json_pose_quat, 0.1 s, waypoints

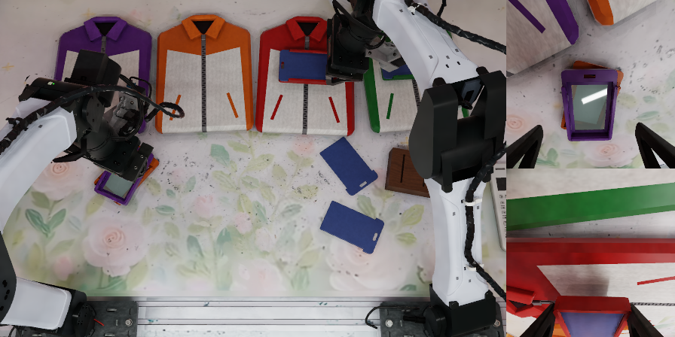R 465 -141 56, 2 22 -97, -100 7 -1, 66. L 273 245 70, 3 -2 -100, -41 -91 1, 89. Camera 1 -2 872, 30 1 -95, 0 -100 -1
{"right": {"position": [0.465, -0.141, 0.056], "rotation": [0.084, -0.679, 0.725, 0.075], "gripper": 0.066}, "left": {"position": [0.273, 0.245, 0.070], "rotation": [0.007, 0.977, -0.212, 0.016], "gripper": 0.089}}

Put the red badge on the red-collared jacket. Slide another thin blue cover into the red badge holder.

{"right": {"position": [0.466, -0.143, 0.039], "rotation": [0.076, -0.685, 0.720, 0.077], "gripper": 0.090}, "left": {"position": [0.269, 0.249, 0.070], "rotation": [0.002, 0.977, -0.212, 0.002], "gripper": 0.090}}
